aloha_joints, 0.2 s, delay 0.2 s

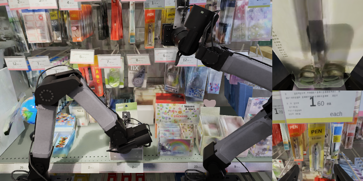R joints 72 53 74 1 69 -21, 209 -170 534, 99 3 12, 3 -100 0, 60. L joints -79 105 51 -16 -61 -69, 212 10 73, 89 0 -45, 1 -100 1, 83. Camera -517 -37 609, 92 1 -39, 0 -100 -1
[-1.382, 1.840, 0.896, -0.287, -1.060, -1.206, 0.90, 1.261, 0.927, 1.294, 0.024, 1.209, -0.358, 0.65]

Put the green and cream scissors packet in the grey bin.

[-1.381, 1.840, 0.896, -0.287, -1.057, -1.205, 1.00, 1.261, 0.927, 1.294, 0.024, 1.209, -0.358, 0.65]
